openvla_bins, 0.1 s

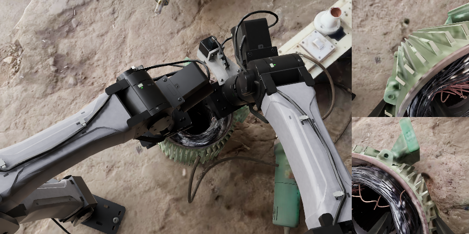R 88 -43 715, -29 8 96, 83 -47 29, 53. L -22 18 701, 8 15 99, 89 -45 0, 52. Camera 815, 0 -30 -95

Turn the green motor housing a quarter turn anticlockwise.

126 128 130 128 124 116 37 128 131 129 126 124 121 36
